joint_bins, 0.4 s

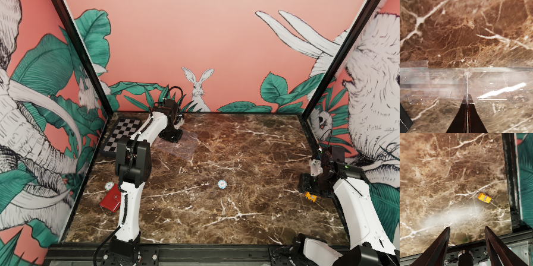R joints -14 63 53 -65 0 -1, 209 -359 141, 26 -7 -96, -25 -97 1, 60. L joints -13 131 116 -62 3 12, 485 181 76, 20 -10 -97, -43 -90 1, 2. Camera -124 67 878, 64 -1 -77, 0 -100 2

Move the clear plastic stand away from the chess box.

128 128 128 128 128 128 164 128 127 127 129 128 127 0
